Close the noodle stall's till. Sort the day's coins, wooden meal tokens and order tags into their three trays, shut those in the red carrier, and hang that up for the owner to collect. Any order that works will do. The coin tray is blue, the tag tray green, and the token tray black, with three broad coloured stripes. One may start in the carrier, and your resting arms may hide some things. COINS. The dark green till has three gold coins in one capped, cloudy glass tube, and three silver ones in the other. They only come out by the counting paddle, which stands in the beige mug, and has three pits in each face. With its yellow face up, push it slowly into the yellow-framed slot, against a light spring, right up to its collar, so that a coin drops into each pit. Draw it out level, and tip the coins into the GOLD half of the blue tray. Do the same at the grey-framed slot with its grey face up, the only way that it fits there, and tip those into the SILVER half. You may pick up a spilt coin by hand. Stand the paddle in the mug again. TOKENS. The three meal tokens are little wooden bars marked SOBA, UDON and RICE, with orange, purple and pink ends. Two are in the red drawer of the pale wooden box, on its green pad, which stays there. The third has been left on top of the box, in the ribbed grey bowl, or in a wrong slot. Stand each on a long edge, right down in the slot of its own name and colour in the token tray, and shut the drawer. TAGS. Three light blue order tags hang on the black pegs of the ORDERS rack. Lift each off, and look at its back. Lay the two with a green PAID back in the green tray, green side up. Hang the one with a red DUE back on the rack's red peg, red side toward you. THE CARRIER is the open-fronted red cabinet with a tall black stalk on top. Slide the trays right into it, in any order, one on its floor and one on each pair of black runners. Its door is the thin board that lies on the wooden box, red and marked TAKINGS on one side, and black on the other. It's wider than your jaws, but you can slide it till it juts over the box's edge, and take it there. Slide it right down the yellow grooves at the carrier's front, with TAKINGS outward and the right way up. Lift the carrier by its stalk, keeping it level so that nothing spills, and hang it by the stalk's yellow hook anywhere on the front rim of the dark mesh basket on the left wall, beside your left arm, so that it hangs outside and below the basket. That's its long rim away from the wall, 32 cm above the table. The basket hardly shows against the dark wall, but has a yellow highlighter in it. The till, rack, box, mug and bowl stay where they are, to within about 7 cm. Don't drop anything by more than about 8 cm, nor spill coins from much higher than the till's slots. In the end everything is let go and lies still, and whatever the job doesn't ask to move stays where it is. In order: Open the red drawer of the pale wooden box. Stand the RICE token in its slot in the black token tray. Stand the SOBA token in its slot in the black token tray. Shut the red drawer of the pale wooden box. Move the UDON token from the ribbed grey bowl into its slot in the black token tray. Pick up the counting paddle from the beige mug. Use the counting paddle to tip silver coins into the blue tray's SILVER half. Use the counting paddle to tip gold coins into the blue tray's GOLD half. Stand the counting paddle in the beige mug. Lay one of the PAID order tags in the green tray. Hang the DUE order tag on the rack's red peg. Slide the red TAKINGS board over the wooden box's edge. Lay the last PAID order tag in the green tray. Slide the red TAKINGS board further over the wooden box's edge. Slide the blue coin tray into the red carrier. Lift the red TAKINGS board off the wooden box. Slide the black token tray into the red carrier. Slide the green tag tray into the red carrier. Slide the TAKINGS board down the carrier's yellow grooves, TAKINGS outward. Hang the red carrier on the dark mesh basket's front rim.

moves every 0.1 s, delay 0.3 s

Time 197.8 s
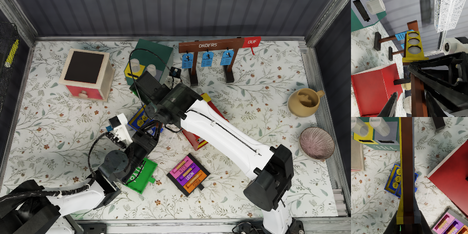C567 R493687338492590544596519480018 L490686327555505584523403491035

R501500502 L473525502498503507500
L473529507498504510500
R501494495504501500490 L486519509500509514488
R502487489507501500490 L500506511503514517488
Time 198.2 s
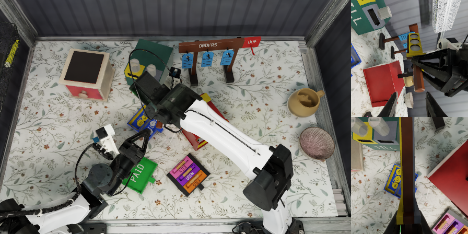C567 R493687338492590544596518480018 L480688320554505584523403491035

R510477481512501499490 L505506513502516520494
R516461475517501499490 L506511513501517522500
R516455481517502501490 L506515506499514519500
R522453486517501500490 L504519503497513518500
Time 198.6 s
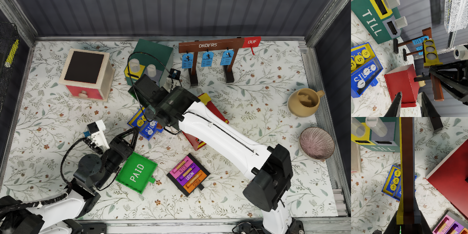C567 R493689337495589546597516480018 L472694325556514582535407492024

R529460487516500497490 L503519504497512518500
R537467482514499492490 L500517508498511518500
R529472487511499494490 L501512506498508513500
R532477492506496493490 L501513504498508513500
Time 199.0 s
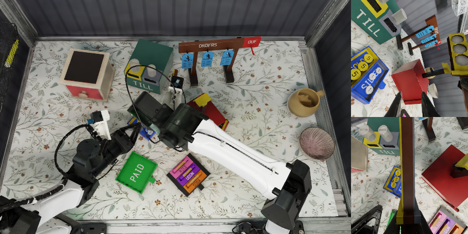C567 R496680331495582557597517483018 L473696328562522576548413486024

R541485496501495491490 L500513505498508514500
R551490496497494488490 L498512509499509515500
R546490497497494490490 L498509508499507513500
R544492496494492490490 L498511507499508514500
